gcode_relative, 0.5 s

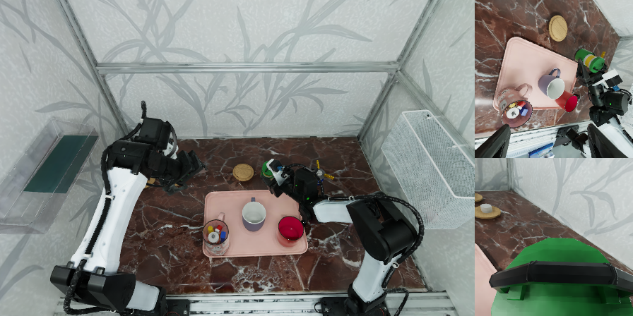R 439 -67 133, 77 58 -26, 64 -73 24, 54. L 298 180 307, 34 -46 -82, 32 -77 56, 79. Camera -116 57 889, 64 -1 -77, -1 -100 0

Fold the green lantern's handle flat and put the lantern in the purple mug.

T1 G91 G1 X-63.5 Y100.2 Z17.4 A-0.5 B-18.2 C12.5 S13.1
T2 G91 G1 X18.8 Y-62.8 Z-37.6 A-7.1 B14.7 C2.5 S79.9
